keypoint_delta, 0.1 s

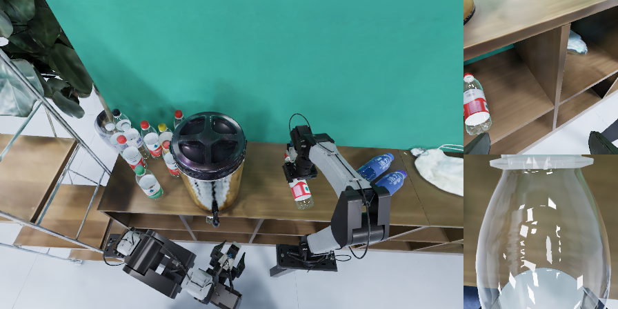R 263 756 378, 7 100 4, 98 -7 18, 60. L 28 897 148, 45 43 78, 85 5 -52, 80. Camera 1155, 2 84 54, 100 -2 0

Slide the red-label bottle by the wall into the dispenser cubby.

R481501470499498514492502471 L516460489511490494506496503
